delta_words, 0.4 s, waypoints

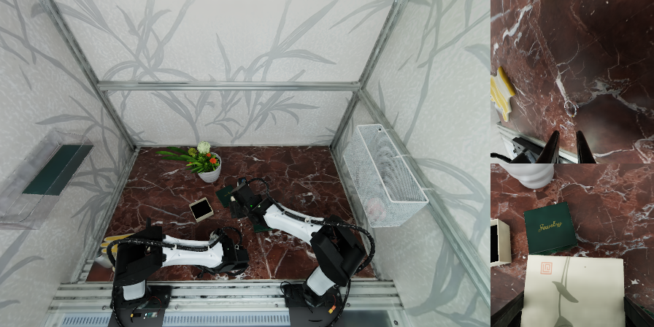R -4 803 434, -21 79 58, 96 4 29, 87. L -175 857 234, -52 80 30, 76 59 -28, 17. Camera 905, 0 77 63, 100 0 0

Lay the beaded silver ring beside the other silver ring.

R right 0 close 3 L left 27 up 32 away 30 tipaway 2 ccw 8 tipright 6 open 1
